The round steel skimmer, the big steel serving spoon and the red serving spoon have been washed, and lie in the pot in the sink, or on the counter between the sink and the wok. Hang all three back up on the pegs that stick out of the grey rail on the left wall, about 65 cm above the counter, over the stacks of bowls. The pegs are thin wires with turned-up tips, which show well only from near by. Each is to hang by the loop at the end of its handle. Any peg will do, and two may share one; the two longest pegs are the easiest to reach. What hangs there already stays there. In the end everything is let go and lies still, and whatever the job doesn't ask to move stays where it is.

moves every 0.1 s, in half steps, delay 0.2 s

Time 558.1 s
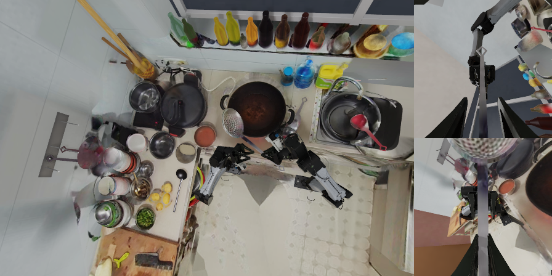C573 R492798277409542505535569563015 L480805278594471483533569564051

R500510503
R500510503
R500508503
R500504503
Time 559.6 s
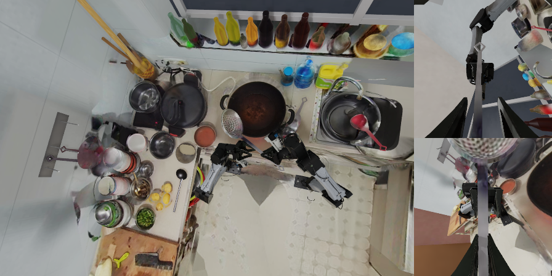C573 R491799276409542504535569564015 L482803282594471483533570563051

L516448523505498494500
L511456516505496494500
L507466510505496494500
L503470508505496494500
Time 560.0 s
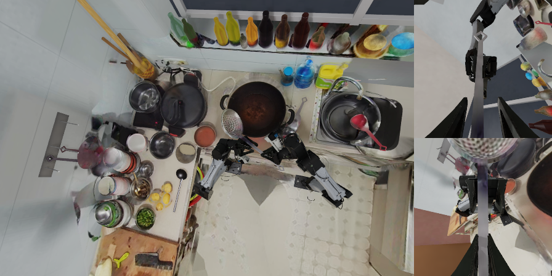C573 R491799276409542504535569564015 L485797286594470481535569564051

L502474506504496495500
L502476506504496495500
L501474504504496495500
L501476504504496495500
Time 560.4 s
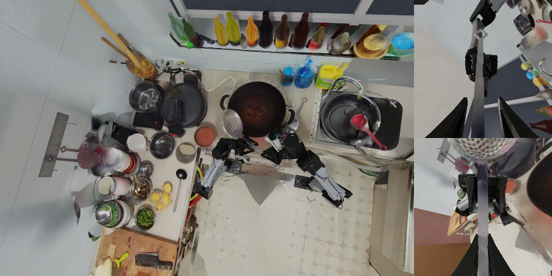C573 R491799276409542504535569564015 L486796287594470481535569564051

L501482504
L502490503
L502496503
hold
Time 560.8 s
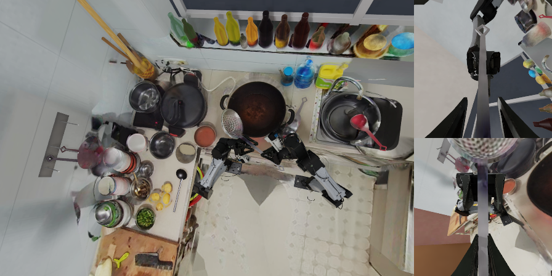C573 R491799276409542504535569564015 L486794287593469482535567566051

hold
hold
hold
L500500500500502500460
L500500500500502500460
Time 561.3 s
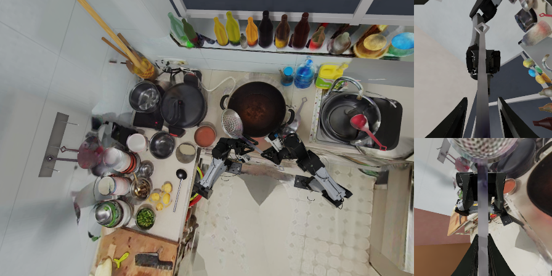C573 R491799276409542504535569564015 L486793288593468483535567566051

L499500498498502501469
L499502498498502501483
L499502498498502501484
L499502498498502501484
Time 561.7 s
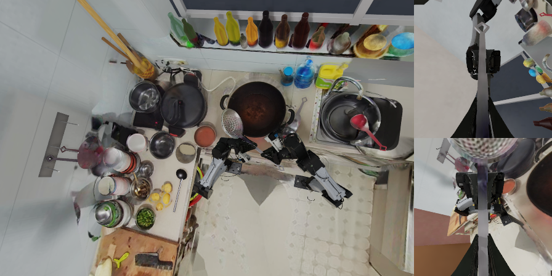C573 R491799277409542504535569563015 L486793288593468482535566566017

hold
hold
hold
hold
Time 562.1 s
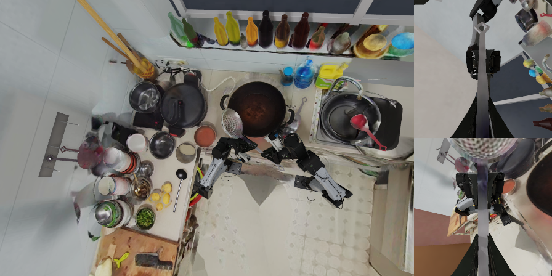C573 R491799277409542504535569563015 L486793288593468482535567566017

hold
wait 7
R500500500500498500540
R500500500500498500540
R499500498499500498528
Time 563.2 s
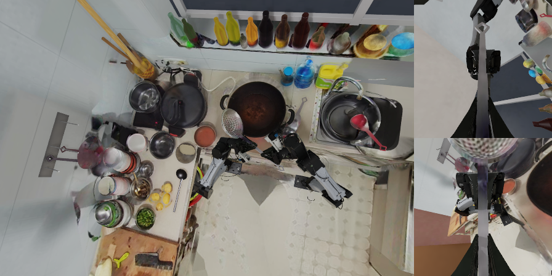C573 R491799277409542504535569563021 L486793288593468482536567565017

R499500498 L501498504503496498490
L501498504505494497490
L501498504505494497490
L500498507502494496490
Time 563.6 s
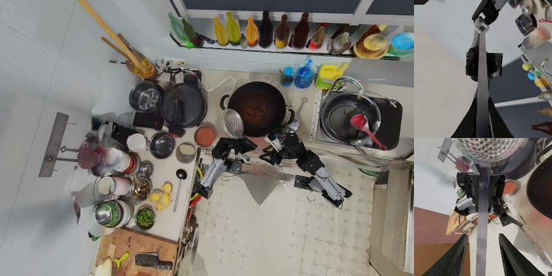C573 R491799277409542504534567566054 L486794287593469480536569563017

R512492504494504499500 L495504503
R522482511497506500500 L491510501
R543460523498512501500 L476520497497496495490
R562442532500516500500 L466526497494492495490
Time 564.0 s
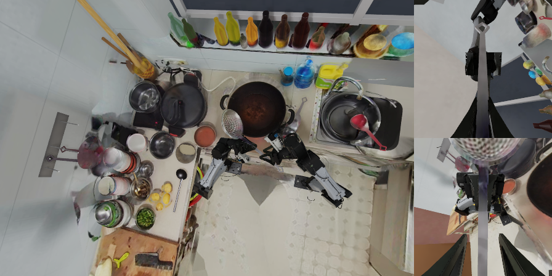C573 R492798277410543504535568564054 L485794286593469481536567565017

R566458552499522496500 L454518518476484487490
R561482567499524491500 L446502535466476480490
R558542596487530478500 L427472566454466462490
R558584618480538468500 L409446586447458445490
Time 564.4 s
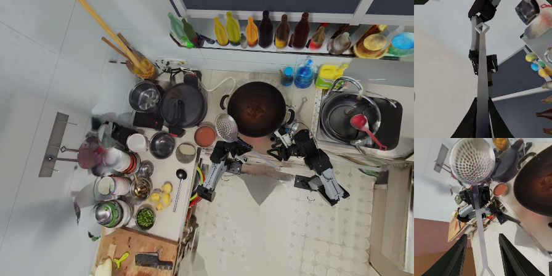C573 R502791283412546514545570556054 L479796286592463488534561571017

R572614630474544462500 L383432599445458429490
R591628634473552458500 L363426598450458418490
R615636627470554457500 L341428594455462412490
R628642620467554460500 L324432591462464407490
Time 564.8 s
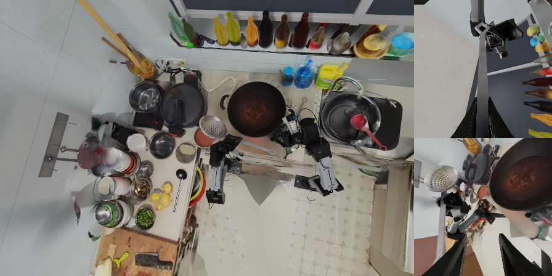C573 R512802301424560524565568534054 L464789299579442520531566568017

R638644613464554462495 L308436578471468406490
R641644607465552464495 L301436564482470408490
R637648602465548464500 L296434543493472413490
R633652600465546464500 L295436528502474418490
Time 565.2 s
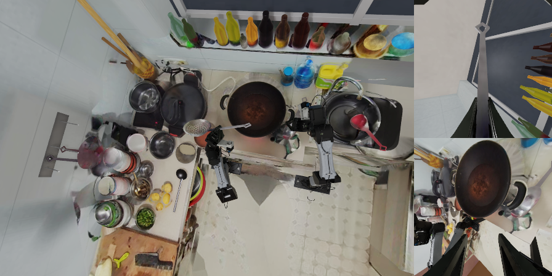C573 R532822321445577532582558501051 L437781314538423550542563565017

R618662598465542464500 L294444512508476424490
R608670598466540462500 L298452504512478430490
R579678596470534460500 L300460493515480438490
R558682596471530459500 L306464487519480443490
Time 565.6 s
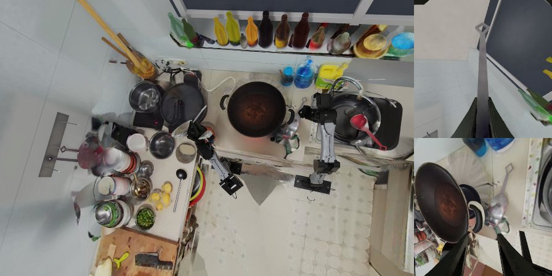C573 R550845339466590528587542473050 L402775322492419558550547573017

R528670585479522459495 L303476484517482447490
R505652580486516459494 L313474477521484453490
R488606557493510466500 L314482474520484459490
R488570542499508474500 L316492477519486460490
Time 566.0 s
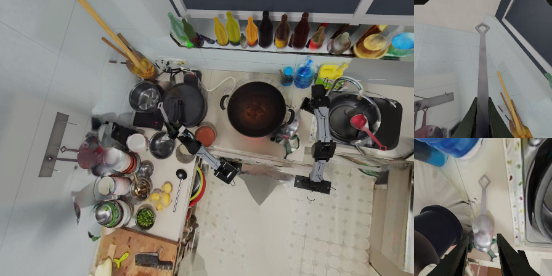C573 R557875355485597517588521457047 L366774323456426551549528582017

R503532525502508482500 L315504480516486464490
R511512516505506487500 L319510482516488467490
R512506511503506490500 L336516488515490472490
R509506506501504492500 L351520492513492476490
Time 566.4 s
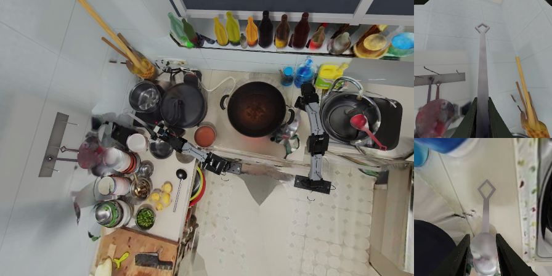C573 R554887361495599514589511456045 L332778321433438541543512589017

R507506503500502493500 L394512496510496486490
R507506503500502493500 L429502496509498491490
R504506502 L468484496507502500490
R501506502 L489472495508504504490
